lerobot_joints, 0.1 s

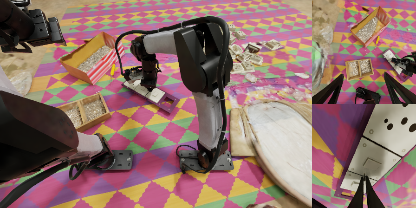R joints 34 120 90 -62 0 -48, 321 28 46, -2 0 -100, 99 -12 -2, 3. L joints 29 76 99 -83 7 9, 252 314 329, 51 16 -85, 33 -94 2, 87. Camera -89 3 560, 53 -1 -85, 0 -100 1
{"right_j1.pos": 34.2, "right_j2.pos": 119.7, "right_j3.pos": 90.3, "right_j4.pos": -62.0, "right_j5.pos": 0.4, "right_j6.pos": -48.5, "right_grip.pos": 4, "left_j1.pos": 29.4, "left_j2.pos": 75.7, "left_j3.pos": 99.3, "left_j4.pos": -82.5, "left_j5.pos": 6.5, "left_j6.pos": 8.7, "left_grip.pos": 95}

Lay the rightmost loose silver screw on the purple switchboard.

{"right_j1.pos": 34.6, "right_j2.pos": 119.6, "right_j3.pos": 90.1, "right_j4.pos": -61.9, "right_j5.pos": 0.5, "right_j6.pos": -48.6, "right_grip.pos": 0, "left_j1.pos": 29.4, "left_j2.pos": 75.7, "left_j3.pos": 99.3, "left_j4.pos": -82.5, "left_j5.pos": 6.5, "left_j6.pos": 8.7, "left_grip.pos": 96}
